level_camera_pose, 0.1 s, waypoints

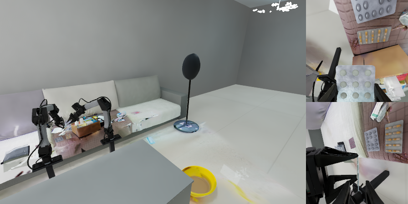R -890 700 1349, -74 63 -22, 58 77 28, 26. L -938 732 1323, 33 93 17, -45 0 89, 56. Camera 898, 0 33 94, 100 0 0
R278675587426563478558577528026 L266683581533593517455500589056

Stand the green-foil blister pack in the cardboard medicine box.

R273679586426564478558577527021 L265683581533593517455500589053
